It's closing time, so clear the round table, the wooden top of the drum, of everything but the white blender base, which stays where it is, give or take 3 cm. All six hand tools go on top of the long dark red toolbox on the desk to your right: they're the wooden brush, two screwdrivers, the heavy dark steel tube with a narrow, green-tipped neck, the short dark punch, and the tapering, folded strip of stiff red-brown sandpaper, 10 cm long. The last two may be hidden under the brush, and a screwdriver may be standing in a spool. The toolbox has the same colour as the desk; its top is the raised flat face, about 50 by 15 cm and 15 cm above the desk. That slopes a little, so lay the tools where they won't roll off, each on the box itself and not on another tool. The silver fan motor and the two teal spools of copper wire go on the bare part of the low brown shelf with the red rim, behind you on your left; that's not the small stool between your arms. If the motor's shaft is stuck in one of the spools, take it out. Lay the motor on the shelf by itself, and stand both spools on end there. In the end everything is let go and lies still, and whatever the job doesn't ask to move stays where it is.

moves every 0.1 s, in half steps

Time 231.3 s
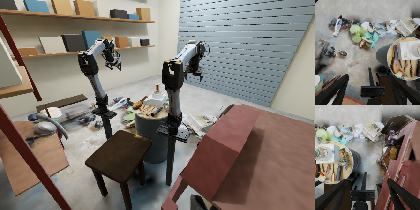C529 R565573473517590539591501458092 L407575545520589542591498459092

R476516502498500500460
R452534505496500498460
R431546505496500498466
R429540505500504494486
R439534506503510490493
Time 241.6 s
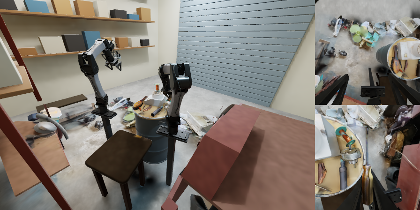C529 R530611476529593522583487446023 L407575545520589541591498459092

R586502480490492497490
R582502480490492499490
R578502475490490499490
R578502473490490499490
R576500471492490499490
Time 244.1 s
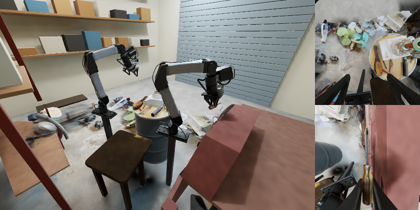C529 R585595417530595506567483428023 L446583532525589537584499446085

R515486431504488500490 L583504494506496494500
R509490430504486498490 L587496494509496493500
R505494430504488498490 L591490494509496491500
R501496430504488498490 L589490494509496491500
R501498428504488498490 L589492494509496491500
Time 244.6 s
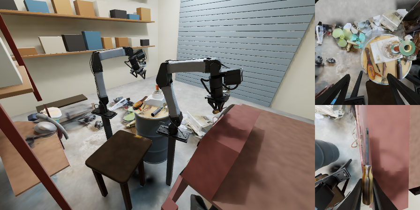C529 R583591398530595504564483425023 L464588528525590536582500443085

R503502426504488498490 L589494492509498491500
R501506424504490498490 L589494492507498490500
R501508424504490496490 L591494490507498490500
R501508422504490496490 L591496490507498492500
R503508426504490496490 L585496490507498492500
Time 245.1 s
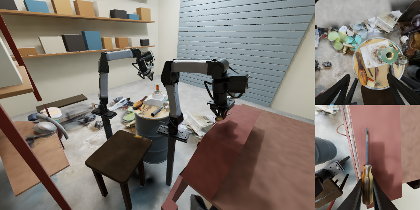C529 R580591380528596502561484422023 L481591524528589536580499440085

R510508449504488494490 L563494494507498492500
R509510459504488494490 L550492498506496494500
R508512465504488494490 L544490499506496494500
R509512461506492494490 L546490497506498494500
R510514465506492494490 L538496495
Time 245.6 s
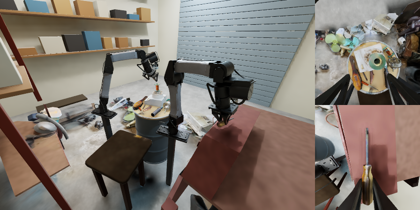C529 R579592372528596502561484423023 L490591523530588537579498439085

R512512471506492494490 L532496496
R512510475504492494490 L528494498
R512510477504494494490 L522494498
R510512477504494494490 L520496497
R510512477506496494490 L518498497502498500500
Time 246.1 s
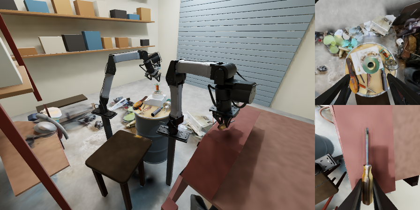C529 R578593368527596502561484423023 L496592522532587538579497439085

R512512477506496494490 L514500497
R513510483506494494490 L510500499
R515510489506494494490 L506498496
R515510493506494494490 L502498498
R512510495506494494490
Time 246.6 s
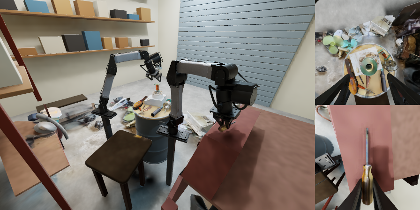C529 R578593366527596502561484422023 L497592522532587538579497439085

R512512495506494494490
R512512495506494494490
R512510495504496494490
R510506497502496496490
R506502496
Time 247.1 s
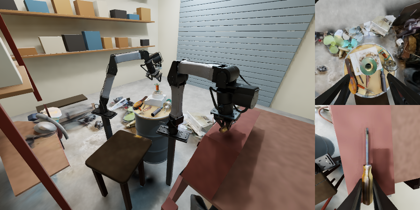C529 R579594366529596506563486423023 L497592521531587538579498439085

R504502496
R502502496
R502500496
R502500496
hold
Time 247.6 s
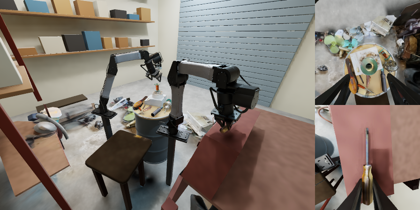C529 R580594365530595506563485424023 L497592522531587539580499440085

hold
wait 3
R504514496 L512526505
R511526491 L521554512
R511526493 L521558514
R506530496 L521566516
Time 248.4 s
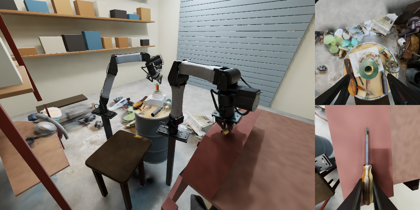C529 R581596364530595505563484424023 L498596522530587538580499440085

R502528500 L521558517
R500524502 L517540515
R500516504 L513524513
R500508502 L511512509
R498506504 L505512508
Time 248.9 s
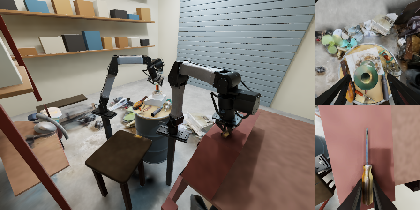C529 R581598363530595505563484424023 L500602523531587539580499440085

R498506506 L503512508
R498506506 L501514508
R498504506 L500512506
R498504506 L500508504
R498504506502502502514 L500502504500502498460
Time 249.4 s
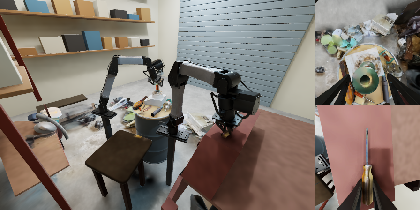C529 R581599363530595505563484424023 L501604523531587539580499440076

R498504504502502502513 L500498504500502498460
R498504504502500502511 L498498502500502500460
R496502506 L498496500500502500460
R496502506 L498496500500500500460
R496502506 L498496500500500500460
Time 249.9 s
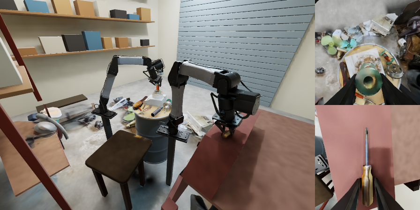C529 R582599363531595504562483424034 L501604523531587539579499439052

R496478504 L498486500
R496456504 L498476500
R496442504 L496468500
R498444498 L498468500
R496466502 L500462498
R494484504 L500462496
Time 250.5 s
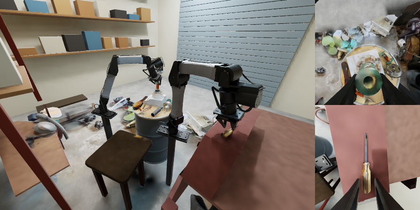C529 R582592364531595505563483424034 L501601524531586539579499439052

R496488500 L500462494
R498488496 L498468494
R500486494 L496476494
R500486494 L496478496
R500488494 L496478496
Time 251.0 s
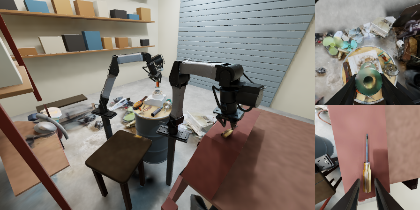C529 R581591364530595506563485424034 L501595524532586539579498439052

R498492496 L496476496
R498496498 L496480496
L498486496
L498492494
L498494494
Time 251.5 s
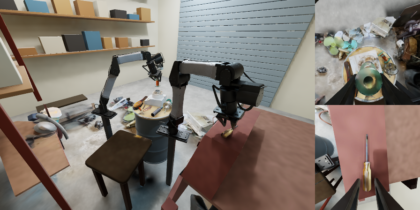C529 R581591364530595506563485424034 L501593524531586539579499439052

L500494496
L500492496
L502494496
L500496496
L500498496
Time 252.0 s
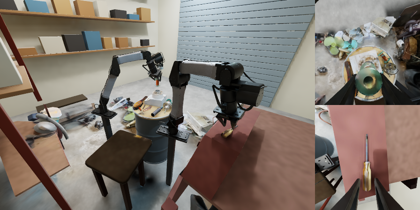C529 R581591364529595506563485424034 L500592524531587539579499439052

hold
L502500496
hold
L474508502500494498490
L444518504500486498490
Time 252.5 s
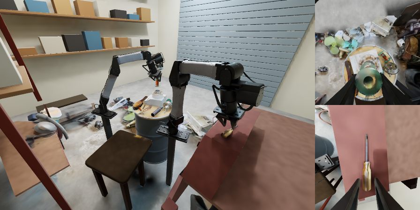C529 R581591364529595506563485424034 L499595524528588538580501439052

L417522506500480498490
L435488509503480488490
L438466520508476478490
L434472521510472479490
L414492520509470485490
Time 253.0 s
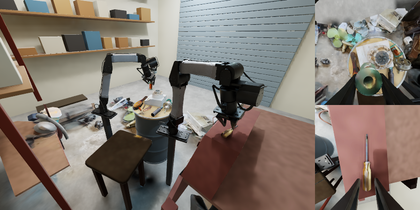C529 R581591364529595506563485424034 L484601523522590538585501447052

L434490521509474489490
L434490523511472487490
L430492523511470487490
L408502522511468491490
L426492523511472489490
